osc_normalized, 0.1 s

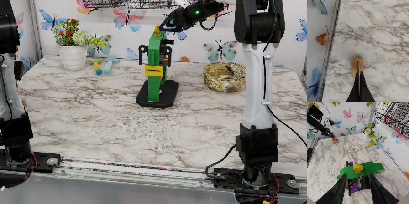R 418 -35 271, 24 84 -48, 96 -28 -1, 50. L 273 446 92, 49 8 -87, 15 -99 0, 1. Camera -722 -154 617, 87 12 -48, 14 -99 0

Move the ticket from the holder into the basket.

[-0.034, -0.011, -0.005, 0.007, -0.083, 0.030, -0.07, 0.021, -0.082, 0.038, -0.079, 0.004, -0.011, 1.00]
